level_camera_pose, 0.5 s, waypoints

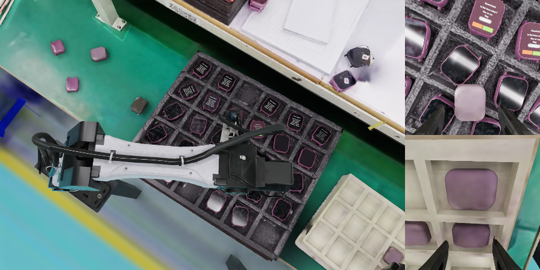R 437 796 -164, 0 100 1, -62 1 -79, 50. L 58 699 128, 2 94 35, 100 0 -5, 60. Camera 825, 0 97 25, 100 0 0
R609699209500600501438501421050 L514675282502594535600500495060

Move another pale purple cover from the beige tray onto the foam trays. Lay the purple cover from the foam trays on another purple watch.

R609701209498600500438499421049 L514677282501594534600502493059
